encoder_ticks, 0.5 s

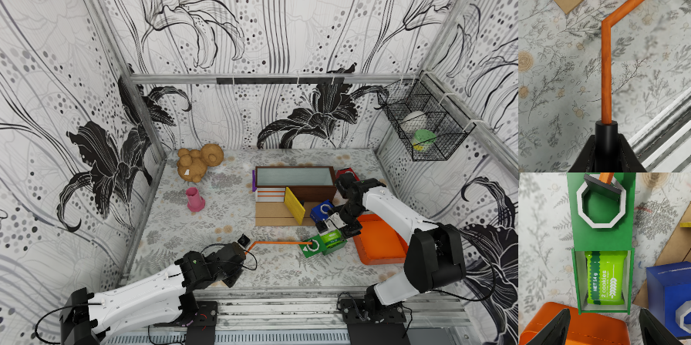R joints 14 88 65 -69 -8 -96, 239 -222 111, -5 13 -99, 94 34 -1, 66. L joints -62 47 30 -47 -10 -17, 125 148 92, 38 -29 -88, -65 -75 -4, 17. Camera -146 69 908, 64 -1 -77, -2 -100 0
2210,3048,2787,1267,1958,959,66,1347,2582,2391,1514,1933,1851,17

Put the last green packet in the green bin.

2097,3117,2798,1236,1768,784,80,1347,2582,2391,1514,1933,1851,0
